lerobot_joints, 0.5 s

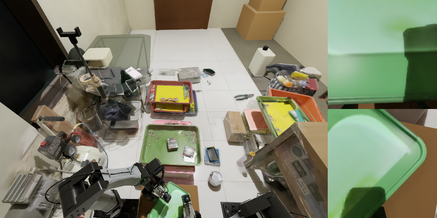R joints 109 105 49 -36 30 99, -10 -29 187, 49 15 -86, 21 -98 -5, 0. L joints -52 83 26 -26 25 69, 69 106 187, -25 -36 -90, -84 55 2, 61. Camera -69 48 1041, 65 4 -76, 3 -100 -3
{"right_j1.pos": 109.4, "right_j2.pos": 104.9, "right_j3.pos": 49.0, "right_j4.pos": -35.6, "right_j5.pos": 30.4, "right_j6.pos": 98.9, "right_grip.pos": 0, "left_j1.pos": -52.4, "left_j2.pos": 82.6, "left_j3.pos": 26.2, "left_j4.pos": -25.5, "left_j5.pos": 24.8, "left_j6.pos": 68.9, "left_grip.pos": 66}

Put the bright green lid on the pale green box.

{"right_j1.pos": 107.6, "right_j2.pos": 106.8, "right_j3.pos": 50.9, "right_j4.pos": -35.4, "right_j5.pos": 38.2, "right_j6.pos": 99.6, "right_grip.pos": 0, "left_j1.pos": -51.7, "left_j2.pos": 82.8, "left_j3.pos": 24.8, "left_j4.pos": -23.8, "left_j5.pos": 31.3, "left_j6.pos": 71.3, "left_grip.pos": 66}
